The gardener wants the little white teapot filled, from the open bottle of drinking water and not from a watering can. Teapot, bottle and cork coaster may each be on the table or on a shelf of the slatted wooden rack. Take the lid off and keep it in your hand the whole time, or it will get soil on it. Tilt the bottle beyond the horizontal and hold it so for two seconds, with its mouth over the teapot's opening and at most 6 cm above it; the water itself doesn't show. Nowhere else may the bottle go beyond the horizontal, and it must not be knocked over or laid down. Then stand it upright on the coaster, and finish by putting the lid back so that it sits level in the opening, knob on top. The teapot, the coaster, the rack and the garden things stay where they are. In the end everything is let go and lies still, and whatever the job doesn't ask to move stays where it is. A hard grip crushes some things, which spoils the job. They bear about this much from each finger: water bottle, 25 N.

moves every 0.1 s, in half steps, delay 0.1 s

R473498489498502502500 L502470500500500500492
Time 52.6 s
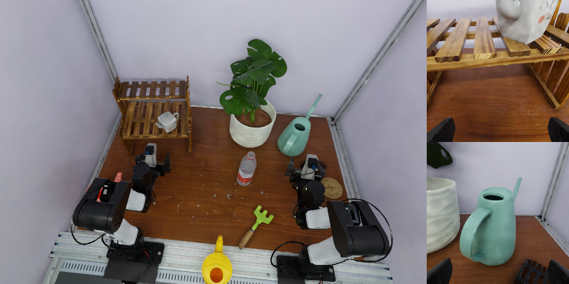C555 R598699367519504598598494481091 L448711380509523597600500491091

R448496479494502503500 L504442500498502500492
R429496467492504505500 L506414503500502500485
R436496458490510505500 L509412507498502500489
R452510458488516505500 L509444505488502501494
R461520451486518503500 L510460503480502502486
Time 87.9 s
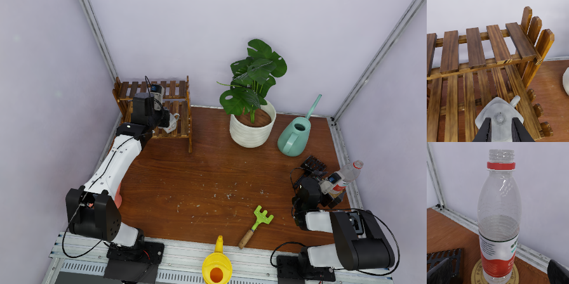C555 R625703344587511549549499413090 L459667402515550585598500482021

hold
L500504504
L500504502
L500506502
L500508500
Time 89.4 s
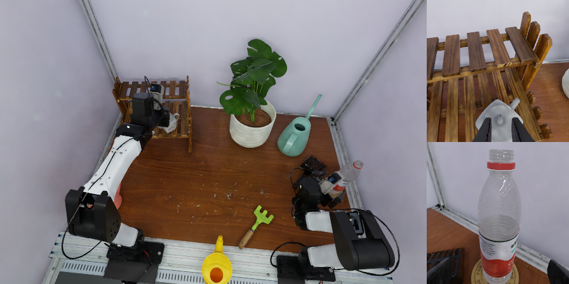C555 R625703344587511549549499413090 L459666402515548586598500482021

hold
hold
hold
hold
hold
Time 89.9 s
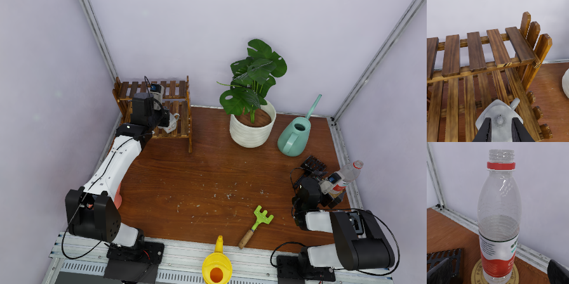C555 R625703344587511549549499413090 L459666402515548586598500482021

hold
hold
hold
hold
hold
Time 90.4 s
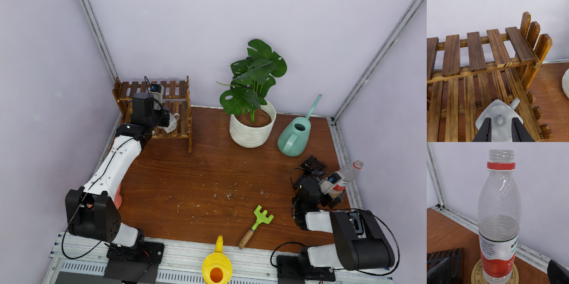C555 R625703344587511549549499413090 L459666402515548586598500482021

done
